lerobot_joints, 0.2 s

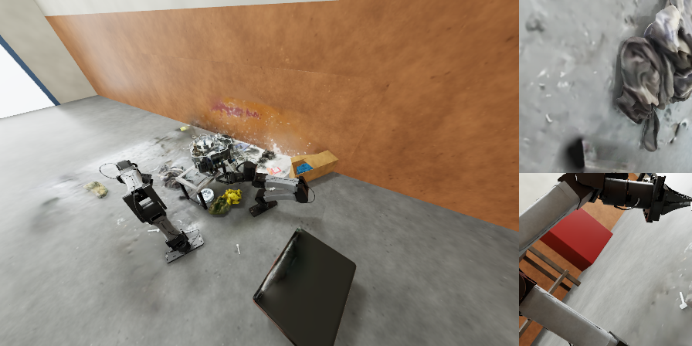R joints 44 24 18 12 -28 54, 127 -33 293, 32 94 10, 63 -13 -77, 40. L joints 14 88 79 -50 13 -48, 383 320 204, 54 -9 -84, 70 -50 51, 8. Camera -491 77 903, 61 -38 -69, -52 -85 0
{"right_j1.pos": 43.5, "right_j2.pos": 23.5, "right_j3.pos": 18.4, "right_j4.pos": 11.8, "right_j5.pos": -27.9, "right_j6.pos": 53.7, "right_grip.pos": 43, "left_j1.pos": 14.4, "left_j2.pos": 88.3, "left_j3.pos": 79.3, "left_j4.pos": -50.1, "left_j5.pos": 13.2, "left_j6.pos": -47.6, "left_grip.pos": 8}

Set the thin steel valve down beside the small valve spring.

{"right_j1.pos": 42.0, "right_j2.pos": 23.3, "right_j3.pos": 20.4, "right_j4.pos": 10.9, "right_j5.pos": -30.1, "right_j6.pos": 55.0, "right_grip.pos": 44, "left_j1.pos": 17.5, "left_j2.pos": 97.5, "left_j3.pos": 84.8, "left_j4.pos": -52.3, "left_j5.pos": 9.9, "left_j6.pos": -42.2, "left_grip.pos": 0}
